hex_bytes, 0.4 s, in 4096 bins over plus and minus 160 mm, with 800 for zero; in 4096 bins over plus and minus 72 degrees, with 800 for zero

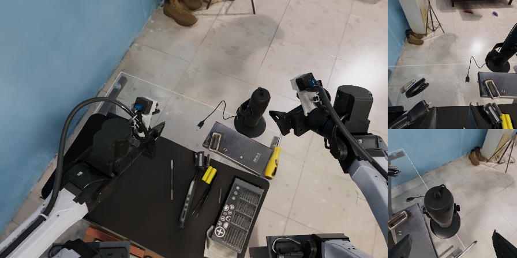R 240 651 359, -44 55 71, 85 0 53, 92. L -109 641 303, 40 49 77, 89 -1 -46, 34. Camera 862, -1 91 41, 100 1 0

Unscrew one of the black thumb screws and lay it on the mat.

7F47EF8298108107FE0007F59999AB77D89883FA1F
